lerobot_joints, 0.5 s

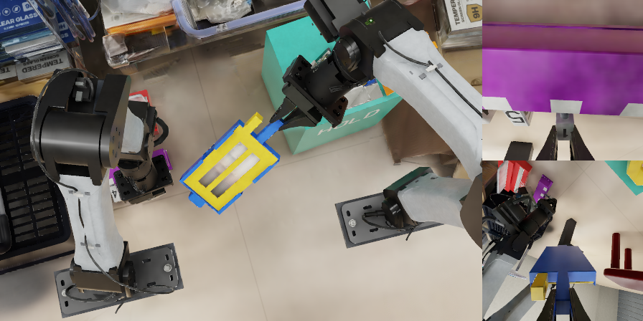R joints 18 78 58 -69 -44 65, 174 -68 341, -21 67 -72, -76 -57 -31, 14. L joints -19 127 34 -12 5 -26, 154 184 34, -26 1 -97, 13 -99 -4, 14. Camera -8 36 1157, 16 -4 -99, -23 -97 0
{"right_j1.pos": 18.4, "right_j2.pos": 78.4, "right_j3.pos": 58.4, "right_j4.pos": -68.7, "right_j5.pos": -44.4, "right_j6.pos": 64.9, "right_grip.pos": 15, "left_j1.pos": -19.0, "left_j2.pos": 126.9, "left_j3.pos": 34.3, "left_j4.pos": -11.8, "left_j5.pos": 4.6, "left_j6.pos": -26.3, "left_grip.pos": 15}

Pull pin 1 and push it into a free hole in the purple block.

{"right_j1.pos": 18.4, "right_j2.pos": 78.4, "right_j3.pos": 58.4, "right_j4.pos": -68.8, "right_j5.pos": -44.4, "right_j6.pos": 64.9, "right_grip.pos": 0, "left_j1.pos": -18.3, "left_j2.pos": 126.8, "left_j3.pos": 34.4, "left_j4.pos": -11.0, "left_j5.pos": 4.5, "left_j6.pos": -24.7, "left_grip.pos": 11}
